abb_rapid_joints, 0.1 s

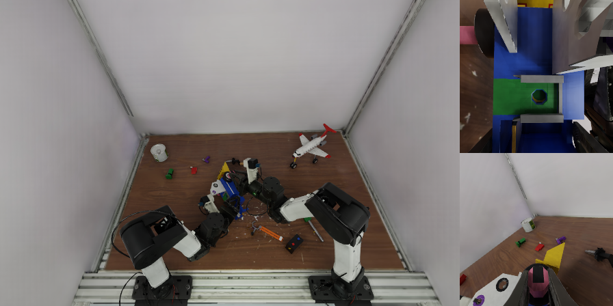R joints 41 112 46 64 -8 21, 377 53 152, 66 75 -6, 69 -63 -36, 22. L joints -52 98 17 65 -21 -81, 284 53 76, 84 -47 -28, 11 -36 93, 72. Camera -110 37 879, 64 3 -77, 1 -100 -4
T_ROB_R: MoveAbsJ [40.6,112.2,46.4,63.9,-8.0,20.9], vmax, fine, tool0;
T_ROB_R: g_MoveTo 22.3;
T_ROB_L: MoveAbsJ [-51.9,98.1,16.7,64.8,-21.5,-80.6], vmax, fine, tool0;
T_ROB_L: g_MoveTo 72.1;

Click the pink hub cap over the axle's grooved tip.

T_ROB_R: MoveAbsJ [40.5,113.2,48.0,63.2,-8.6,20.5], vmax, fine, tool0;
T_ROB_R: g_MoveTo 11.2;
T_ROB_L: g_MoveTo 61.8;
